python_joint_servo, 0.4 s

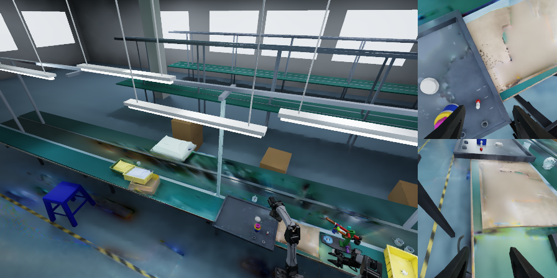R joints -16 81 29 -33 -60 -95, 223 -105 75, 27 83 -49, 96 -24 14, 53. L joints 29 111 112 -84 21 59, 363 333 204, 24 -26 -93, -53 -84 10, 62. Camera -861 589 1754, 80 25 -54, 30 -95 0
right.servo_j([-0.282, 1.420, 0.503, -0.569, -1.040, -1.650])
right.gripper.move(0.053)
left.servo_j([0.499, 1.940, 1.946, -1.474, 0.369, 1.025])
left.gripper.move(0.062)

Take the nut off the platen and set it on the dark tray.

right.gripper.move(0.054)
left.servo_j([0.573, 2.007, 2.006, -1.547, 0.207, 1.132])
